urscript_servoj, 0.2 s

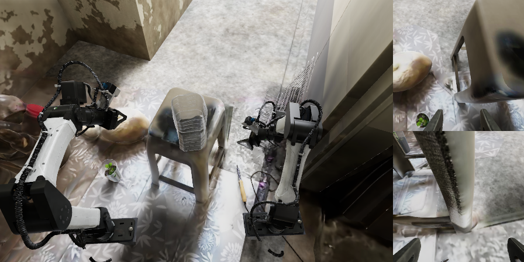R joints -14 140 69 -4 -56 -69, 425 -263 255, 34 77 -54, 90 -43 -4, 93. L joints 3 81 70 -45 28 24, 358 242 549, 52 -44 -74, -53 -84 13, 39. Camera -128 -29 1219, 52 -1 -85, -4 -100 -1
servoj([-0.2425, 2.4433, 1.2111, -0.0777, -0.9688, -1.2109]) # right
rq_move(2) # right
servoj([0.0545, 1.4133, 1.2223, -0.7906, 0.4819, 0.4173]) # left
rq_move(148) # left

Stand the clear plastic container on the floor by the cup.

servoj([-0.2251, 2.5347, 1.5338, -0.6278, -1.1536, -1.5833]) # right
rq_move(1) # right
servoj([-0.0791, 1.3545, 1.4076, -0.9427, 0.3725, 0.2663]) # left
rq_move(146) # left
